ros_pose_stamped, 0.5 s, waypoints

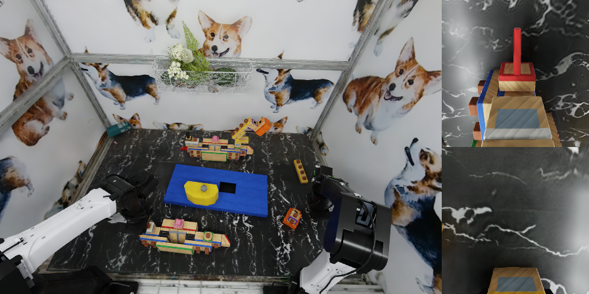R 278 -449 21, -1 -26 -97, -100 1 0, 35. L 184 206 101, 0 1 -100, 100 -7 0, 31. Camera -49 -51 803, 65 0 -76, 2 -100 2
right_pose: {position: {x: 0.2776, y: -0.4494, z: 0.0212}, orientation: {x: 0.697, y: -0.705, z: 0.089, w: 0.094}}
right_gripper: {position: 0.0353}
left_pose: {position: {x: 0.1841, y: 0.2057, z: 0.1011}, orientation: {x: -0.731, y: -0.682, z: -0.001, w: 0.004}}
left_gripper: {position: 0.0313}

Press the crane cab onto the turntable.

right_pose: {position: {x: 0.2774, y: -0.4493, z: 0.0210}, orientation: {x: 0.697, y: -0.705, z: 0.090, w: 0.093}}
right_gripper: {position: 0.0000}
left_pose: {position: {x: 0.1805, y: 0.2073, z: 0.0851}, orientation: {x: -0.732, y: -0.680, z: -0.006, w: 0.022}}
left_gripper: {position: 0.0000}
